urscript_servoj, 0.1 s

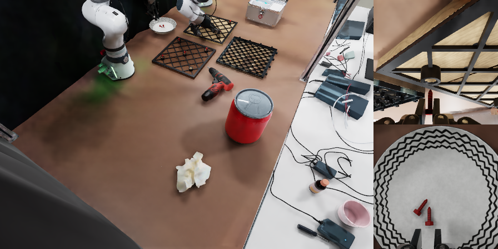R joints 85 19 21 -130 -43 143 148, -122 3 76, 27 14 -95, -8 -98 -17, 17. L joints -73 37 2 -104 43 105 35, 344 89 70, 50 59 -63, -76 65 1, 11. Camera 852 -1149 859, -30 48 -83, 85 52 0
servoj([1.4906, 0.3253, 0.3719, -2.2672, -0.7487, 2.5030, 2.5784]) # right
rq_move(205) # right
servoj([-1.2731, 0.6445, 0.0383, -1.8086, 0.7574, 1.8316, 0.6105]) # left
rq_move(223) # left

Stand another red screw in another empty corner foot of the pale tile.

servoj([1.4908, 0.3298, 0.3733, -2.2608, -0.7432, 2.4973, 2.5742]) # right
rq_move(203) # right
servoj([-1.2766, 0.6411, 0.0381, -1.8110, 0.7602, 1.8326, 0.6070]) # left
rq_move(254) # left
